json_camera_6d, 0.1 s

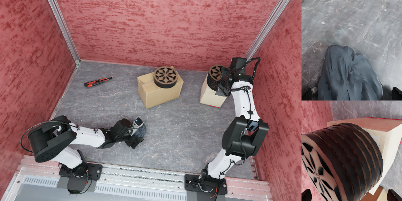R 379 -96 911, 12 -8 99, -19 98 10, 95. L -78 183 951, 53 6 84, 61 67 -43, 96. Camera 904, 3 -56 -83
{"right": {"position": [0.379, -0.096, 0.911], "rotation": [0.974, 0.202, -0.098, -0.192, 0.976, 0.101], "gripper": 0.095}, "left": {"position": [-0.078, 0.183, 0.951], "rotation": [0.587, -0.743, -0.321, 0.609, 0.667, -0.430], "gripper": 0.096}}

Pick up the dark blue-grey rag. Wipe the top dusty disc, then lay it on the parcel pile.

{"right": {"position": [0.379, -0.096, 0.911], "rotation": [0.974, 0.202, -0.099, -0.193, 0.976, 0.099], "gripper": 0.095}, "left": {"position": [-0.073, 0.175, 0.947], "rotation": [0.567, -0.746, -0.350, 0.610, 0.666, -0.430], "gripper": 0.096}}
